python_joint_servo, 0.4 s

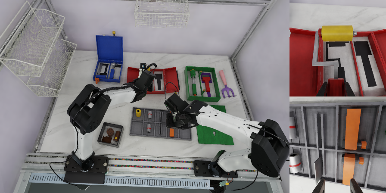R joints 46 83 51 -45 -1 47, 192 -96 71, 14 18 -97, 0 -98 -18, 34. L joints -38 113 69 1 -25 -26, 444 48 89, 78 -8 -62, -4 -100 8, 22. Camera -110 45 853, 51 0 -86, 3 -100 2
right.servo_j([0.810, 1.452, 0.893, -0.779, -0.018, 0.828])
right.gripper.move(0.034)
left.servo_j([-0.656, 1.965, 1.205, 0.010, -0.438, -0.460])
left.gripper.move(0.022)

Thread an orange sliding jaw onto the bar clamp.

right.servo_j([0.815, 1.455, 0.889, -0.826, 0.009, 0.858])
right.gripper.move(0.033)
left.servo_j([-0.663, 2.081, 1.352, -0.085, -0.481, -0.522])
left.gripper.move(0.000)
